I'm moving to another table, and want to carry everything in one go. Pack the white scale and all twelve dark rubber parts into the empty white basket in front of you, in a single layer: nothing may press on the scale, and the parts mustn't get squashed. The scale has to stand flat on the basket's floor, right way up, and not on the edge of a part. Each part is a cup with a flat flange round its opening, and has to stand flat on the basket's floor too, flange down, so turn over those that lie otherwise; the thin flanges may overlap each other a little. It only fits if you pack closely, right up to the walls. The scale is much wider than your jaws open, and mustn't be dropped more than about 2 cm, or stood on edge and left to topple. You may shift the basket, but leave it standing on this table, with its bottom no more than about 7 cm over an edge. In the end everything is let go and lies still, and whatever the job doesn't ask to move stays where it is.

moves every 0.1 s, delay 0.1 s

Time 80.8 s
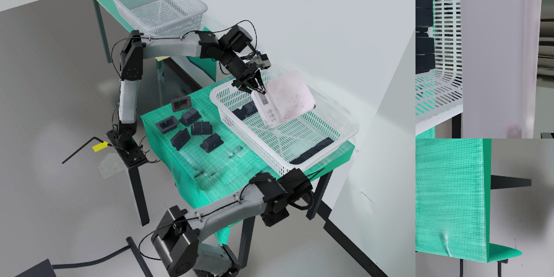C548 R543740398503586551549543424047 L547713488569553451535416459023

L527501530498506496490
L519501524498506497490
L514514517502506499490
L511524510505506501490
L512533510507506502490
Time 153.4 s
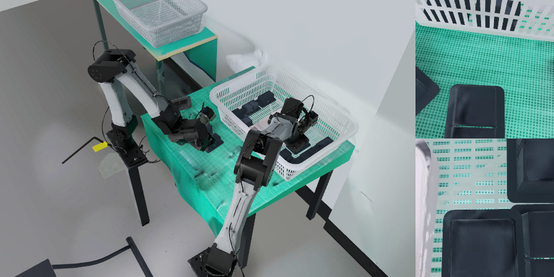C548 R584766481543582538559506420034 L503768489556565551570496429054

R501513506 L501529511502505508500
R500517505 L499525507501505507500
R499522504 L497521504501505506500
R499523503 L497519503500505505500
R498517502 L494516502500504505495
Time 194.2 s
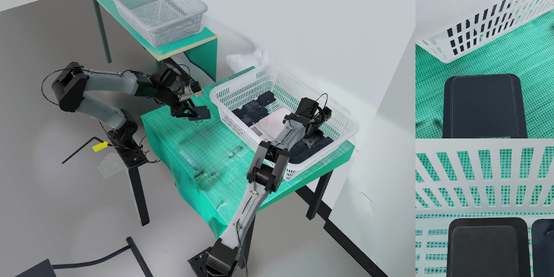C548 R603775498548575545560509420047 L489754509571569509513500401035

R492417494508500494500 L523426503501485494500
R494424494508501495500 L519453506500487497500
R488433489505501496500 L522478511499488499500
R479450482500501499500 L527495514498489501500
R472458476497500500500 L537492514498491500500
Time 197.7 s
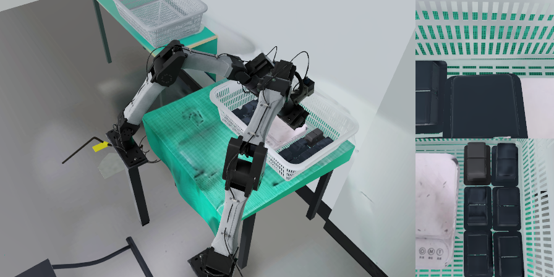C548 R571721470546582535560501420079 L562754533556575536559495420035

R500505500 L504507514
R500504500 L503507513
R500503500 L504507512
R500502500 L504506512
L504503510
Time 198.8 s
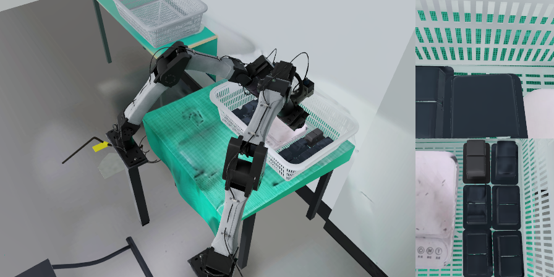C548 R571722470545582534560500420079 L563759537555575537561494421035

L502499503
L502499500
L502499499
L500500499
hold
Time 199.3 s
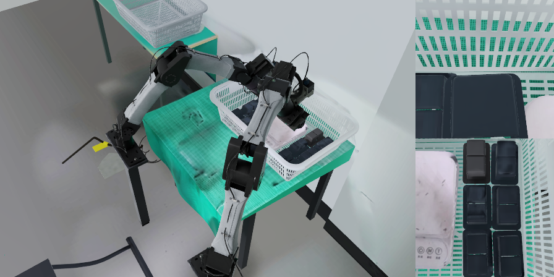C548 R571722470545582534560500420079 L564758539556574537560494420035

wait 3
L502509502
L505518504500501501500
L505525505499502503500
L504528506499502503500
L503520506
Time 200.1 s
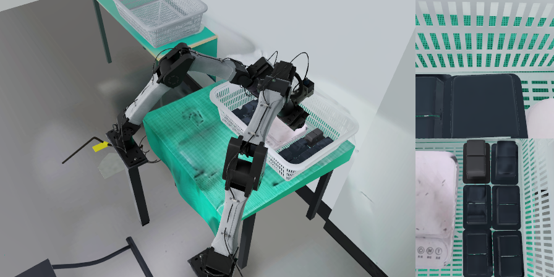C548 R571722470545582534560500420079 L565764539556575536559495419035

L502513504
L502512502501500501500
L501516500
L502520499502500504500
L504517498503500503500
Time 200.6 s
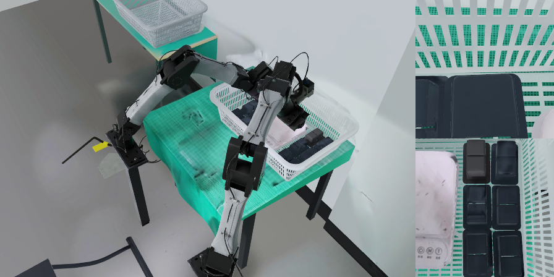C548 R571722470545582534560500420079 L567770540556575536558495419035

L506512498504500502500
L506509500505499502500
L505505499504500502500
L504502498503500501500
L502500497
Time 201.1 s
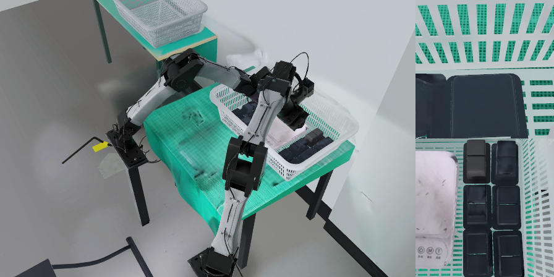C548 R571722470545582534560500420079 L568775541554576537558498419035

L502500497
L502499498
L502499498
L501500497
L500501498
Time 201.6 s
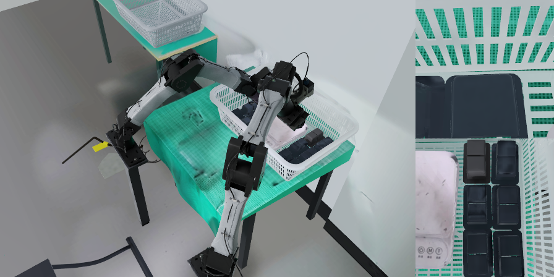C548 R571722470545582534560500420079 L568775541554575538558499419035

L500501499501500501514
L499501500500500501513
L500501500500500500507
hold
L499502500
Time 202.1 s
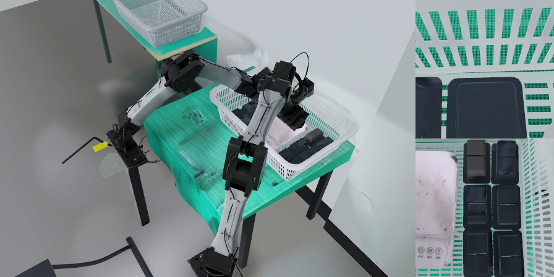C548 R571722470545582534560500420079 L569775541554575539558500419047

L499502500
L500493500500500499500
L501484500501500497500
L502469501501500495500
L503455501502500492500
L499437498502500490500
L494420495503500489500
L493430495502499491500
L478440485500499497500
L463454477497499503500
L453454471496498505500
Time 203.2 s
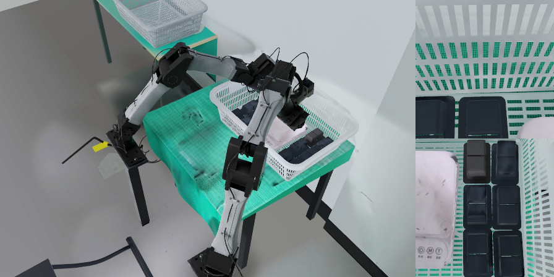C548 R571722470545582534560500420079 L566756539558571540558499419047

L452445471496498503500
L452441472496497502533
L451443473496496502533
L451449473496496503515
L452453473496496503500
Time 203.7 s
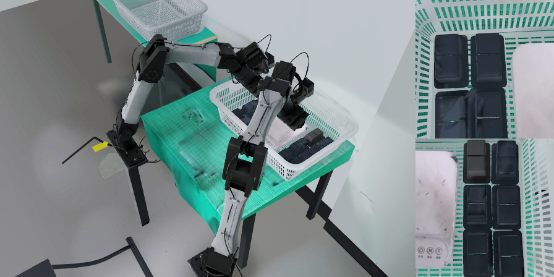C548 R571722470545582534560500420079 L548739526548580536558502418080

L460457478496496501500
L469458483497496499500
L482465491499496496500
L490473496500497494500
L493479499500497495500
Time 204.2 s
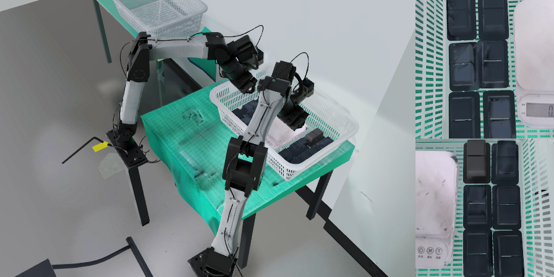C548 R571722470545582534560500420079 L535729518541585534559504419080

L493482499500497496500
L494482499500498495500
L494482499500498495500
L495484499500498496500
L496490500
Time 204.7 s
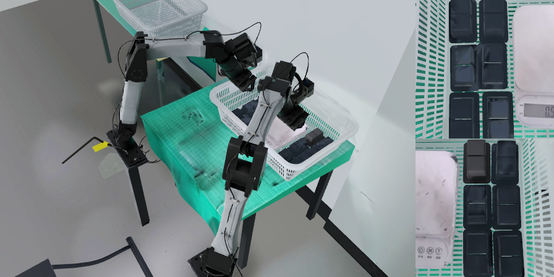C548 R571722470545582534560500420079 L534726518543583534560502420080

L498498500
hold
hold
hold
hold
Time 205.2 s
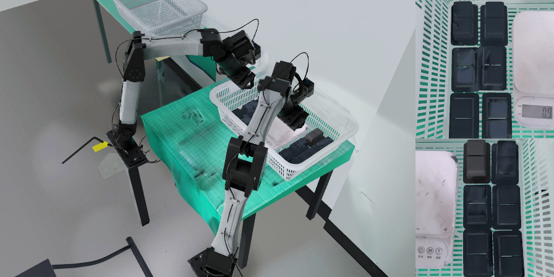C548 R571722470545582534560500420079 L534724518544583535561501421080

hold
hold
hold
hold
hold
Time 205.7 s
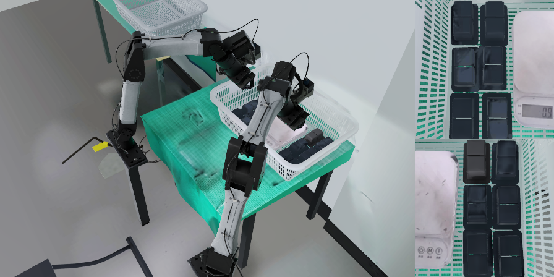C548 R571722470545582534560500420079 L534724518544583535561501421080

hold
hold
hold
hold
hold
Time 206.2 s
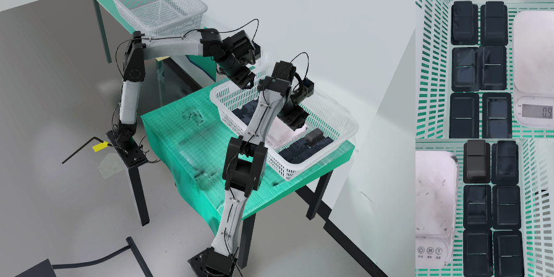C548 R571722470545582534560500420079 L534724518544583535561501421080

done
